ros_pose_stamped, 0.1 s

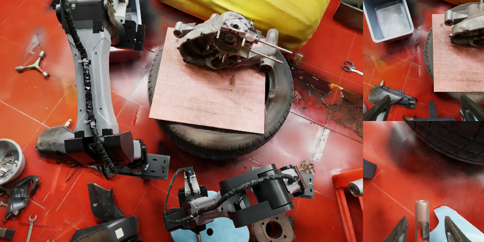R -50 55 132, 49 12 -86, 28 -96 3, 51. L 279 290 534, 50 -1 -87, -1 -100 0, 93. Camera -142 80 1066, 36 4 -93, 12 -99 0
right_pose: {position: {x: -0.0498, y: 0.0550, z: 0.1321}, orientation: {x: -0.955, y: -0.142, z: -0.261, w: 0.023}}
right_gripper: {position: 0.0511}
left_pose: {position: {x: 0.2792, y: 0.2895, z: 0.5337}, orientation: {x: 0.966, y: -0.007, z: 0.257, w: 0.003}}
left_gripper: {position: 0.0932}

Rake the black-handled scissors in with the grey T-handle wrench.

right_pose: {position: {x: -0.0521, y: 0.0576, z: 0.1175}, orientation: {x: -0.955, y: -0.143, z: -0.258, w: 0.037}}
right_gripper: {position: 0.0506}
